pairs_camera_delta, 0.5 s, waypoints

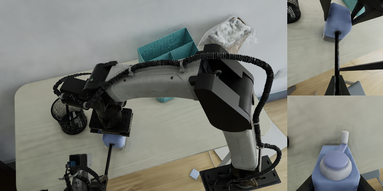R -83 102 726, 1 51 86, 99 10 -7, 57. L -104 216 652, 31 -29 91, 93 -11 -35, 6. Camera 739, 1 -53 -85

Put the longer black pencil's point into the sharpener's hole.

R: position x=+7 y=-14 z=+9 rotation rx=-1.2 ry=+1.3 rz=+3.0 grip=-7 | L: position x=+0 y=+0 z=+0 rotation rx=+0.0 ry=+0.2 rz=-0.1 grip=-6
